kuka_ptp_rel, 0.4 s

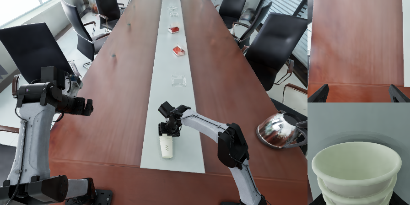R joints 45 133 112 -59 -6 39, 335 13 41, 5 20 -98, 12 -97 -19, 70. L joints 13 77 99 -83 5 12, 280 401 308, 50 3 -87, 1 -100 -3, 95. Camera -94 65 810, 66 4 -75, 8 -100 2

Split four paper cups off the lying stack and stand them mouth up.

R: PTP_REL {A1 -0.64, A2 -1.61, A3 1.46, A4 -1.90, A5 -1.51, A6 -0.32}
R: GRIP(68.1)
L: PTP_REL {A1 -2.72, A2 -5.56, A3 -10.64, A4 11.10, A5 1.35, A6 2.87}
